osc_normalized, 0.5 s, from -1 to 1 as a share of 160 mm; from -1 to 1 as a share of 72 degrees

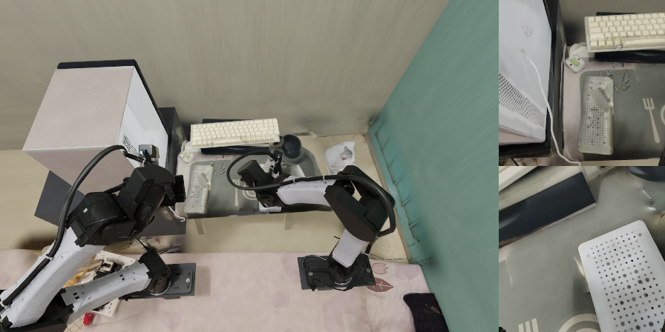R 327 -60 86, 76 -1 -66, -31 -89 -34, 91. L 191 211 305, 81 -1 -58, -2 -100 -1, 91. Camera -187 -7 902, 56 -1 -83, -5 -100 -2

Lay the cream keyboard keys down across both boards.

[0.028, 0.141, 0.039, 0.206, -0.153, -0.111, -0.90, 0.000, 0.000, 0.005, 0.000, 0.000, 0.000, -1.00]
